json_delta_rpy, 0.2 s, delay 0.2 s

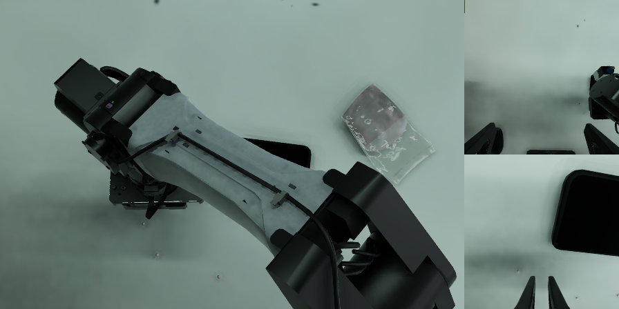R 252 83 47, -1 -1 -100, 6 -100 1, 15. L 270 278 308, 45 0 -89, 1 -100 0, 95. Camera 49 -6 790, 33 1 -94, 4 -100 0

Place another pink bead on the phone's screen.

{"right": {"position": {"x": -1.8, "y": 0.4, "z": -12.8}, "rotation": {"roll": -0.2, "pitch": 0.0, "yaw": 0.1}}}
